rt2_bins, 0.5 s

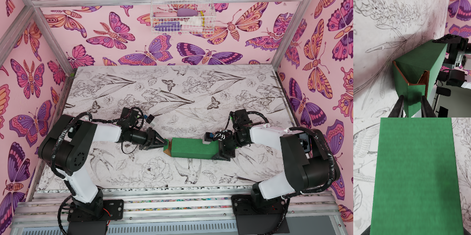R 221 -161 30, 8 59 -81, 99 -11 2, 67. L 246 51 56, -8 -88 -47, -6 -46 88, 22. Camera -156 9 877, 54 -2 -84, -4 -100 0

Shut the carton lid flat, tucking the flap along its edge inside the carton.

0 128 128 128 128 128 128 80 128 128 128 128 128 128 193
